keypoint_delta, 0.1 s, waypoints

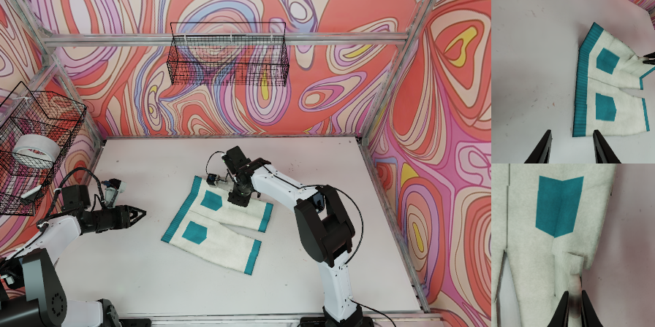R -31 805 519, -21 93 30, 28 -24 93, 11. L -342 778 434, 57 64 52, 81 -53 -24, 40. Camera 887, 0 77 63, 100 0 0

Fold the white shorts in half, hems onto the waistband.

R472456418517477570512473546 L501500501503498498495502500
